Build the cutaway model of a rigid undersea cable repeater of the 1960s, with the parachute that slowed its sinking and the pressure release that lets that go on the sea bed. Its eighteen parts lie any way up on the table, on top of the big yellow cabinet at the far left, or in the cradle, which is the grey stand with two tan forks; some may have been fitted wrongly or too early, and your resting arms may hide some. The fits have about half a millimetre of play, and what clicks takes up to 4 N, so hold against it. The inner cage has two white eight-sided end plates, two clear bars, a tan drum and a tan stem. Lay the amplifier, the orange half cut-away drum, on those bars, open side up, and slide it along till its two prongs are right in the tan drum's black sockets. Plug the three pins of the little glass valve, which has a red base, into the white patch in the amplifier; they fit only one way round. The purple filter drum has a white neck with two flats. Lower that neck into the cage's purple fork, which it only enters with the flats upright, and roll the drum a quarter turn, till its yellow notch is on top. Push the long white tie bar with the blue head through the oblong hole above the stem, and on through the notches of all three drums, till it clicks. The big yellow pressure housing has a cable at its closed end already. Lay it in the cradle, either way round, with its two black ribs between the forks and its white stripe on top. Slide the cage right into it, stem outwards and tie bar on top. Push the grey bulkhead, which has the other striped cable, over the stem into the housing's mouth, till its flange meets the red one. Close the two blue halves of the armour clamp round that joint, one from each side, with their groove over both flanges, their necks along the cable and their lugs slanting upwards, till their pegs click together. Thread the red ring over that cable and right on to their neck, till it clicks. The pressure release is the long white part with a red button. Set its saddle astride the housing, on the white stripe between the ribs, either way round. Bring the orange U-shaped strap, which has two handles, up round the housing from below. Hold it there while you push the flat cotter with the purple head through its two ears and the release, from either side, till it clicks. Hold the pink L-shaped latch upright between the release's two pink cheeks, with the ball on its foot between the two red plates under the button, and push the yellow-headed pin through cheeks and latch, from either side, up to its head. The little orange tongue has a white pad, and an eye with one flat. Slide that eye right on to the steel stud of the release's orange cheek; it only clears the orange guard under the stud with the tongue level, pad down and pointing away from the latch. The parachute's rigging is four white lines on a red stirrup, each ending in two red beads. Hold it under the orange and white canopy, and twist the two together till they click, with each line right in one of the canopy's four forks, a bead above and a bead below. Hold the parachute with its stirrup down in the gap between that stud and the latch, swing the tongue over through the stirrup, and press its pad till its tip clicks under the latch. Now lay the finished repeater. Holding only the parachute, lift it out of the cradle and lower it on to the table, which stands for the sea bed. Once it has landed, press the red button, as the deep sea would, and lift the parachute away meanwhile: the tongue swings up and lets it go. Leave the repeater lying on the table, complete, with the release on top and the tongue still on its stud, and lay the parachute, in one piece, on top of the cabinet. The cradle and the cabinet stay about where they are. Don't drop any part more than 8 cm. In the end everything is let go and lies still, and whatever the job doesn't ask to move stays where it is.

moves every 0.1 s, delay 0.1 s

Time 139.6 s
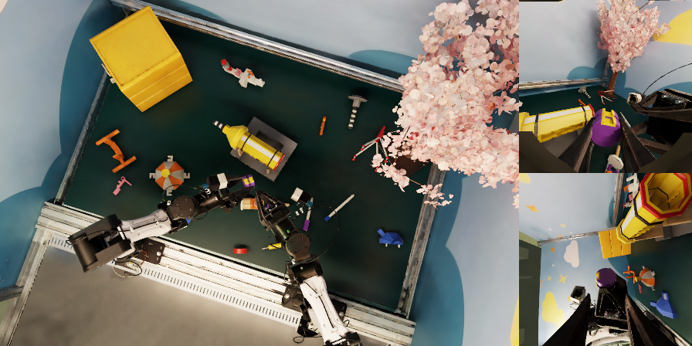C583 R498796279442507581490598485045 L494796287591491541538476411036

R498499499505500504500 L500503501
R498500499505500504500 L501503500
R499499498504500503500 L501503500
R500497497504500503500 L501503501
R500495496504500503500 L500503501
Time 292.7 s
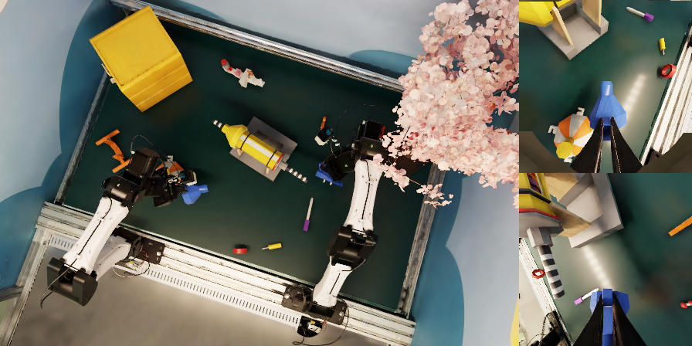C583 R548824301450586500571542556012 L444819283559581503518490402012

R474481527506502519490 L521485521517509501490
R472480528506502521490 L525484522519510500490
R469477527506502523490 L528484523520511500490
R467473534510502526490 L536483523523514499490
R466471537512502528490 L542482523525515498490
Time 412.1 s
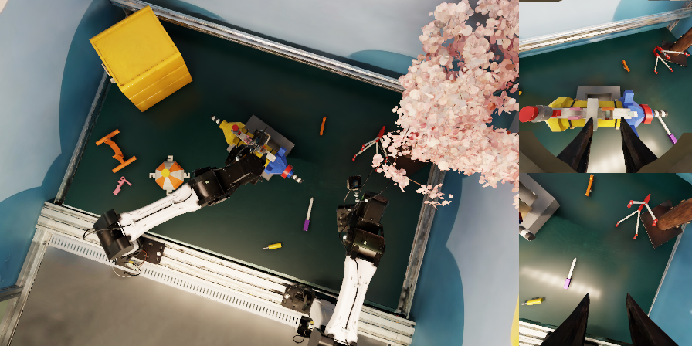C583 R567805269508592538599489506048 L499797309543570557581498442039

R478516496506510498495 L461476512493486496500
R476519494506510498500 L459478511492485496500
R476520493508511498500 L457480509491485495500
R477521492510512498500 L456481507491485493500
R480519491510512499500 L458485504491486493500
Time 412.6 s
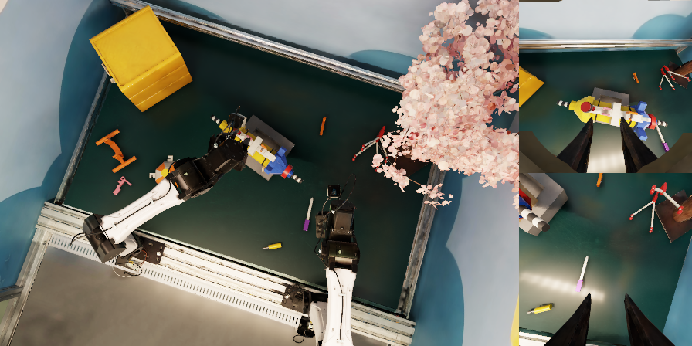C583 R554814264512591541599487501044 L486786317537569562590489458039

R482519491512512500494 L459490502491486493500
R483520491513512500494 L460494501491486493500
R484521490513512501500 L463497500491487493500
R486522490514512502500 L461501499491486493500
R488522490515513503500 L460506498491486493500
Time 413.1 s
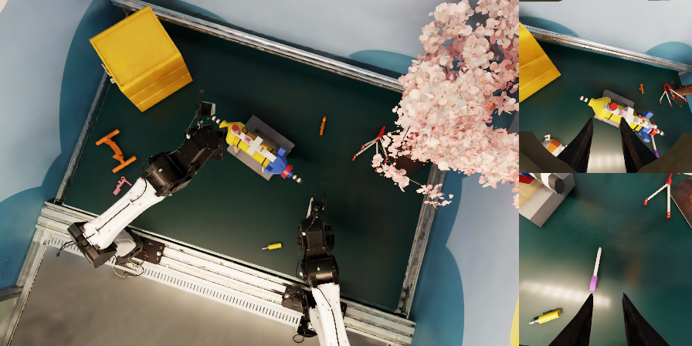C583 R544825257514587547599487493038 L472779321533569565594477476039

R489522490515512503500 L462511497490487493500
R490522489516512505500 L462516496490486493500
R492524489517512506500 L463518495490486493500
R494523490517512507500 L466518494490487493500
R498512497514510505500 L463518494491485491500
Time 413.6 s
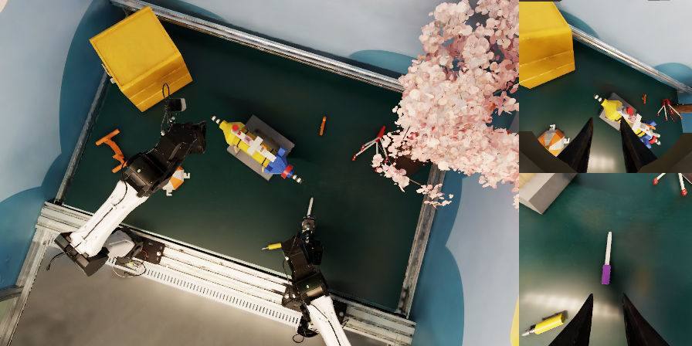C583 R538838248514581557599493486038 L457778323527569567594466496039

R502500505511509504500 L459518494491483490500
R503492509509508502500 L469517493492487492500
R503494507506506501500 L469516493493486491500
R504496505504504500500 L467518492493485489500
R503496504504503499500 L459523490492482488500
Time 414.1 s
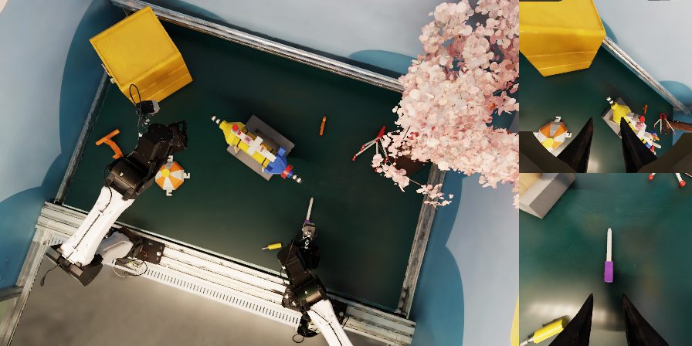C583 R537840248514577563598499479038 L444780323522570568589457516039

R503497503503502499500 L456521490493480486500
R502499501 L460519488494480485500
L463520487494480485500
L465522486494480484500
R500502499 L466524485494480484500
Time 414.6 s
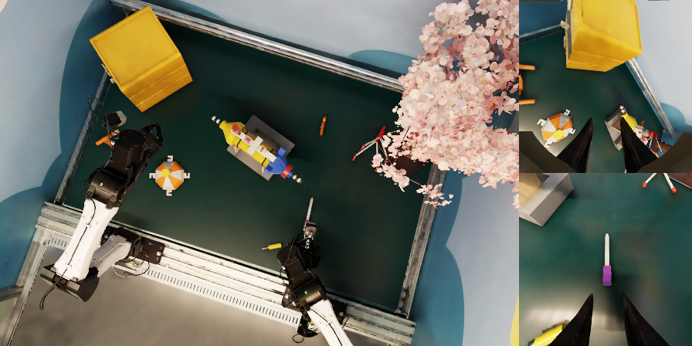C583 R537839249516574565597499477038 L425785320513570570573445541039

L467526484495479484500
L468526483495480484500
L470527483496480484500
L471527483496480484500
L473529482497480484500
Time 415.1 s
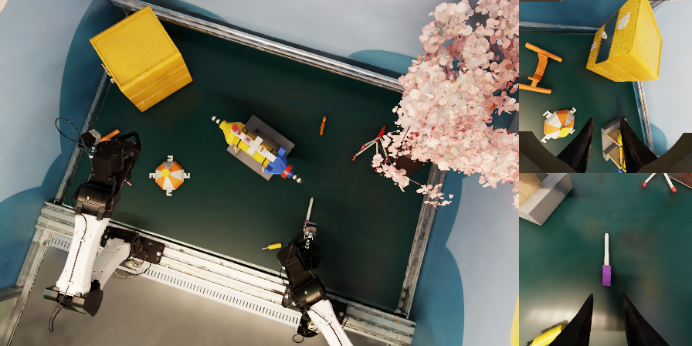C583 R538839248516575565597499477038 L410791315505570572548435559039

L475530481497480484500
L476532481497480483500
L477534481497480483500
L478538481498480483500
L480542481498480483500
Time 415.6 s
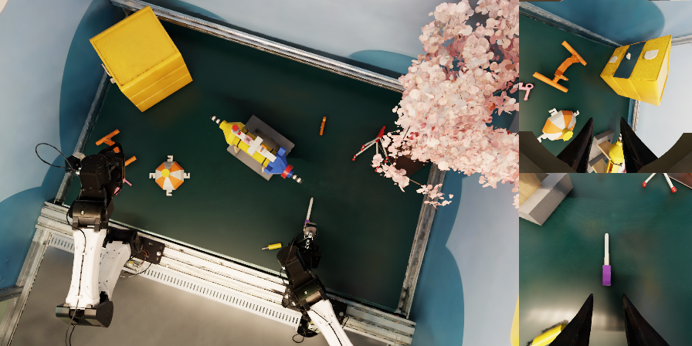C583 R538839248516575565597499477038 L398799308497569572518429568039

L483546482499481484500
L485547484499482484500
L490540489499486487500
L492539490500487488500
L493542491501488488500
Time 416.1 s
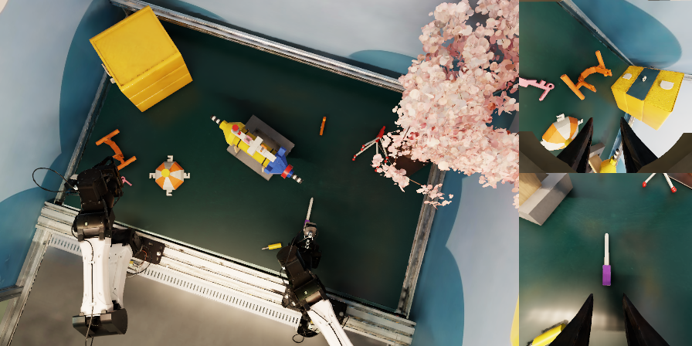C583 R538839248516575565597499477038 L390813302490569572490428568039

L492546489501488489500
L495536491500491491500
L497530493501493492500
L498525495501494493500
L498528493501494493500
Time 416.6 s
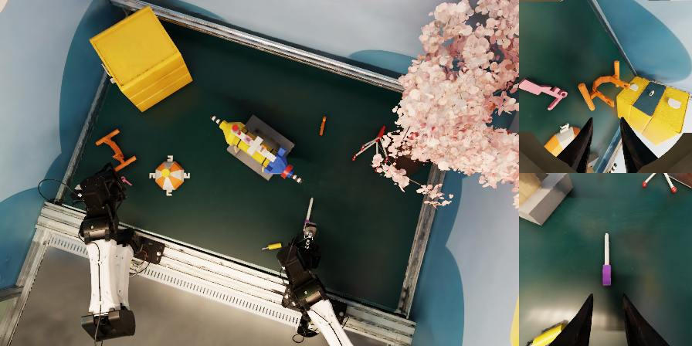C583 R538839248516575565597499477038 L386825299486568572475428564039

L499527492499495493500
L500524493499496494500
L500521494499496494500
L501521494499497495500
L501521493499497495500
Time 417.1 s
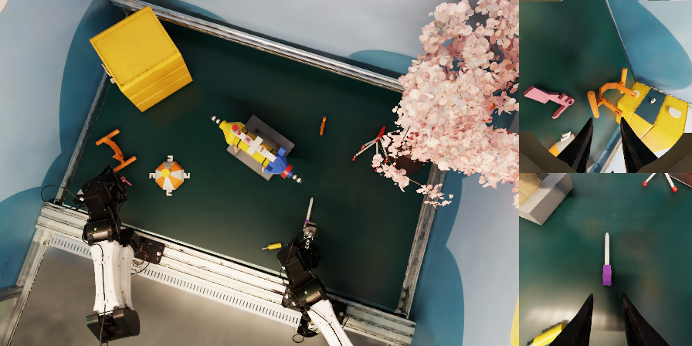C583 R537839248516575565597499477038 L385830297484568572468428561039

L501521493498497495500
L501521493498498495500
L502518494498498496500
L503516494498499496500
L504514495498500496500
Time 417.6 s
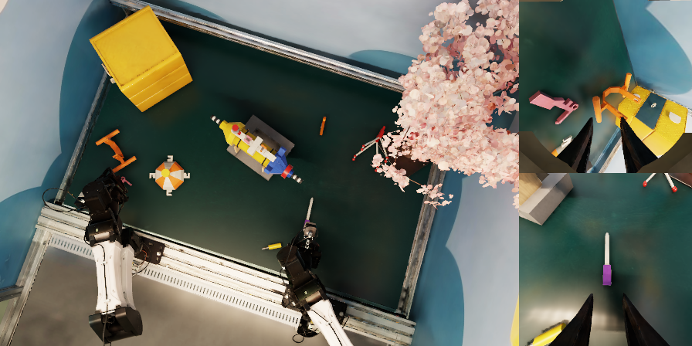C583 R537839248516575565597499477038 L384833297483567572464428559039

L503513494498500497500
L504514494497500497500
L504515494497500497500
L503513494497500497500
L503508497498501498500
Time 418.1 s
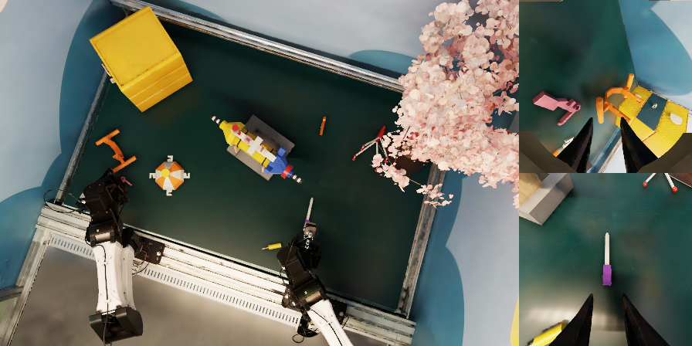C583 R537839248516575565597499477038 L384835296484568572463429559039

L502503498
hold
hold
L500502499
L500502499
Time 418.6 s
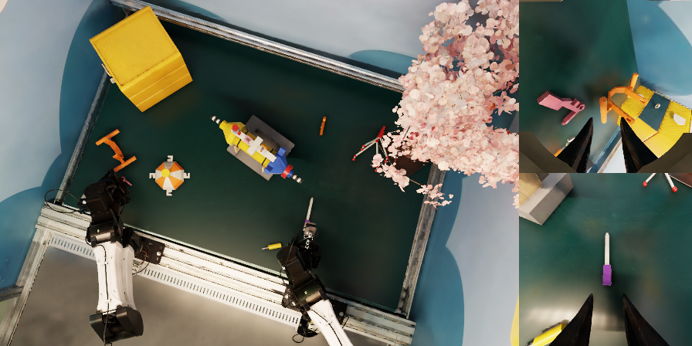C583 R537839248516575565597499477038 L385836296486568571463429560039

L500502499
L500502499
L500502499
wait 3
L497507505
L495511509
L494512513
L495502514504500502500
L496494518508501503500
L497494517507502503500
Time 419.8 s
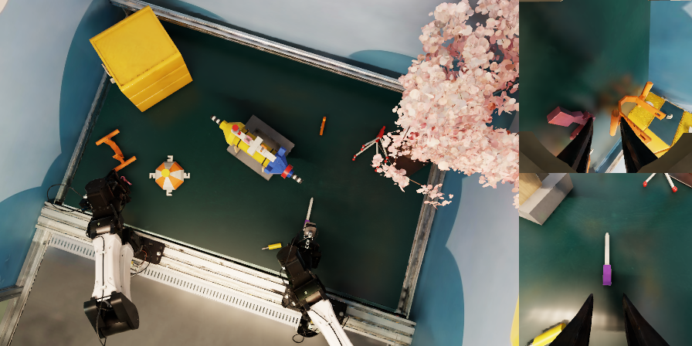C583 R537839248516575565597499477038 L384843296486573567460434564039

L497497515506502503500
L498496514505502503500
L499497512505501502500
L498498511504501502500
L497499512504501502500
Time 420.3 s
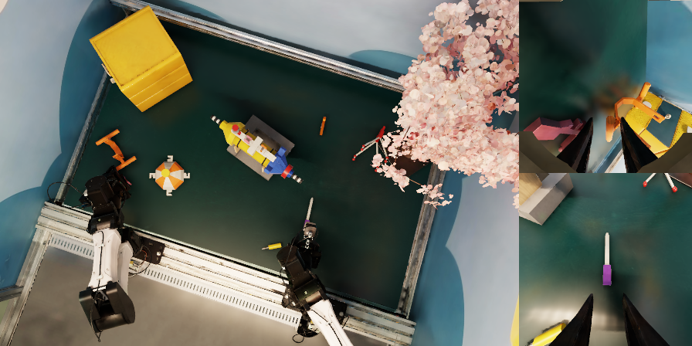C583 R537839248516575565597499477038 L383844300485571569461432562039

L498498510504501502500
L499496508504501502500
L500495505504501502500
L500496504503501501500
L500496504
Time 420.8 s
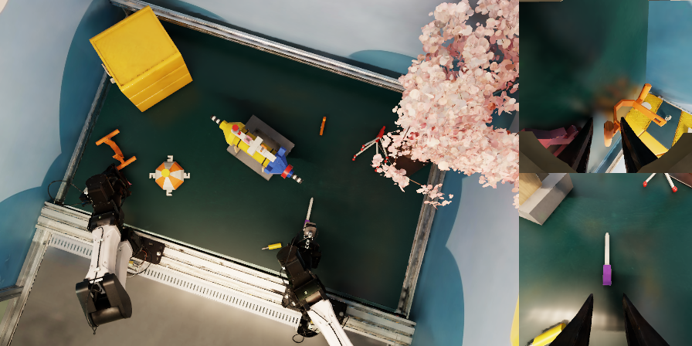C583 R537839248516575565597499477038 L383845301485570570462431561039

L500496503
L500495503
L500496503
L500497502
L500498502
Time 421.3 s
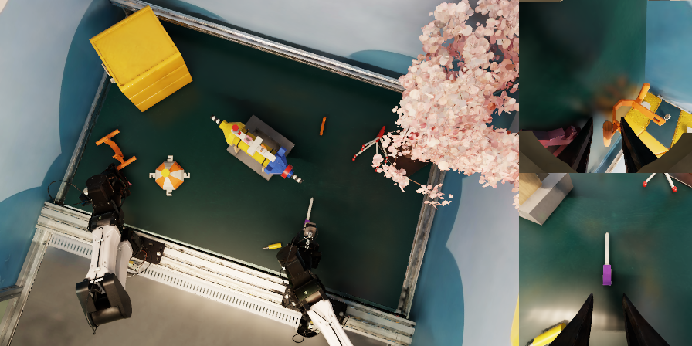C583 R537839248516575565597499477038 L383844302485570570462430561039

hold
hold
L500500500500500500461
L500500500499500500461
L500500500499500500483
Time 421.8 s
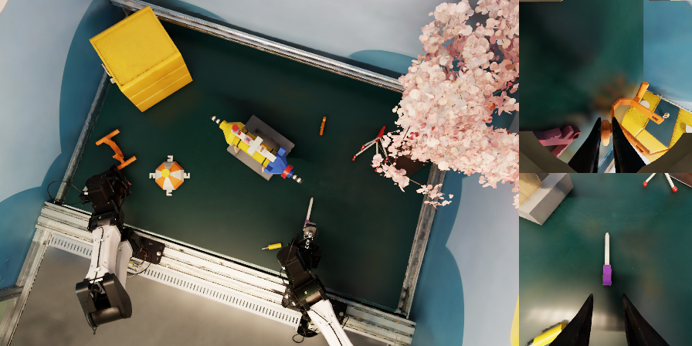C583 R537839248516575565597499477038 L383844302485569571463430560014

L500500500499499500489
L500500500500499500489
L499500500500499500489
hold
hold
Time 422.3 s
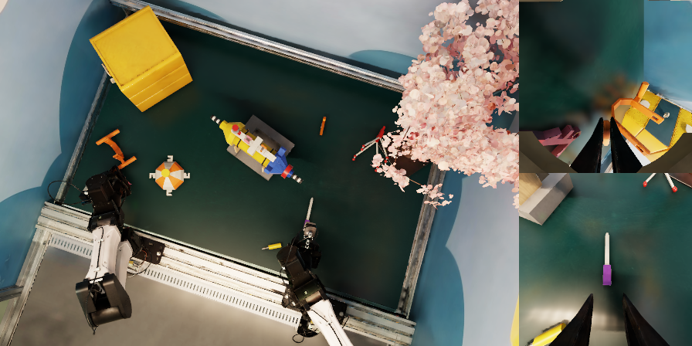C583 R537839248516575565597499477038 L383844302485569571463430561011

hold
hold
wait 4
R502505505500501501500
R503510510
R503512513
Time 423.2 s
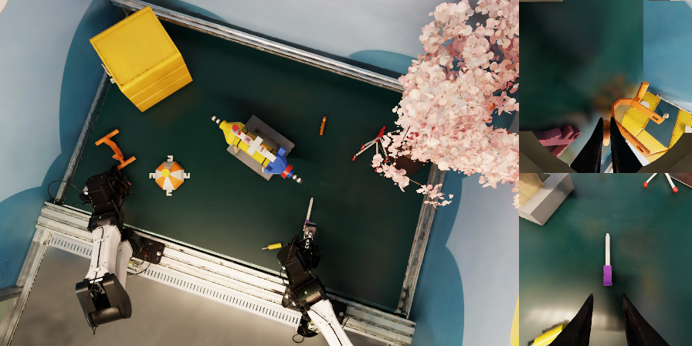C583 R538840249516574565597500477038 L382844302485569571462430560012

R501509511500500502500
R499505511502499503500
R498504511502499503500
R499505511
R499504509
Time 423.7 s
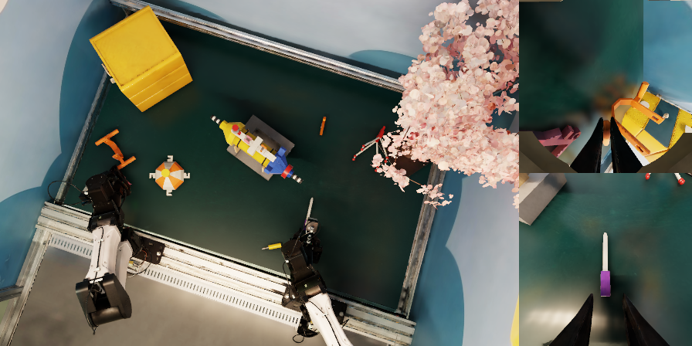C583 R539844252516575564597500476038 L382844302485569571462430560012

R499505508
R500505507
R500504509
R500503507
R500501505
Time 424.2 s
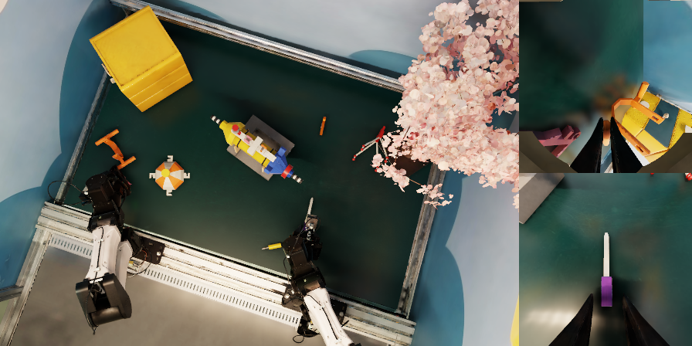C583 R539847254516576563597500476038 L382844302485569571462430560012

R499499503
hold
hold
hold
R501500501501500500461
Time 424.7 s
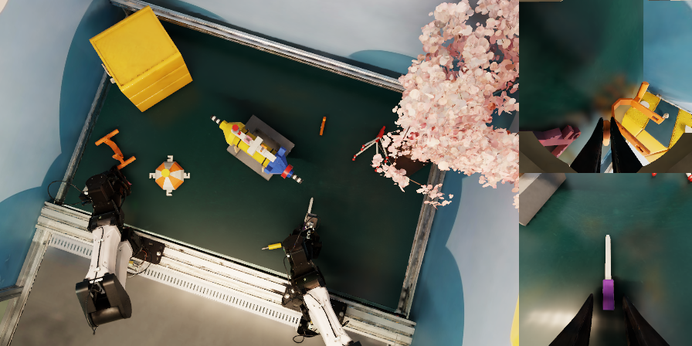C583 R539847255515575564597501476038 L382844302485569571462430560012

R501501500500500500461
R501501500500500500485
R500500500500500500487
R500500500500500500487
R500500500500500500487
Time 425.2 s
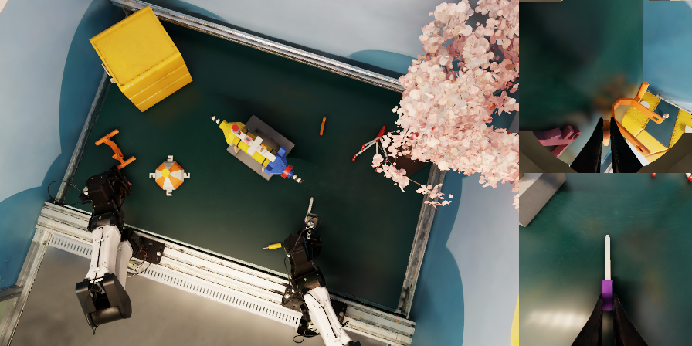C583 R539847255515575564597501476013 L382844302485569571462430560012

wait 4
R499488500 L501488501500501500490
R498475500 L502476502
R498456495 L516463503499508500490
R497441491 L529456503499514500490
R496436484502501502490 L544459495496520500490
R498439477501503502490 L551466486493523500490
